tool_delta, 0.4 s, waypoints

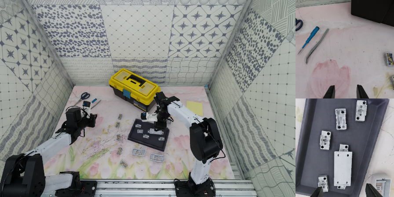R 51 783 427, -28 96 1, 5 0 100, 54. L -339 761 483, 14 59 80, 98 0 -17, 28. Camera 886, 0 77 63, 100 0 0

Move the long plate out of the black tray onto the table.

R492502498501496500499 L500500500500500500501
